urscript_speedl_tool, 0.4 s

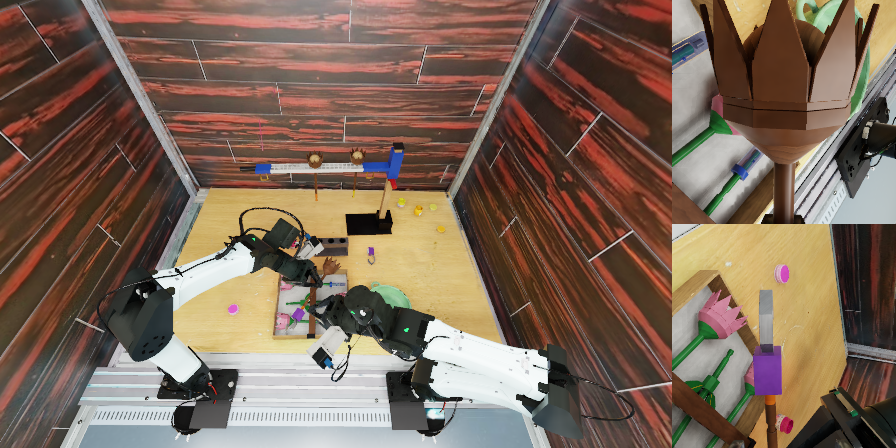R -33 666 243, -79 53 31, -47 -84 27, 39. L -35 712 349, 72 69 -12, 61 -70 -38, 7. Camera 859, 2 78 63, 100 -2 0

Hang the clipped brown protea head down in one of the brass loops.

speedl(in_tool([0.001, -0.001, -0.001, 0.00, 0.01, 0.00]), a=5) # right
rq_move(141) # right
speedl(in_tool([0.000, 0.001, -0.001, 0.00, 0.00, 0.00]), a=5) # left
rq_move(255) # left
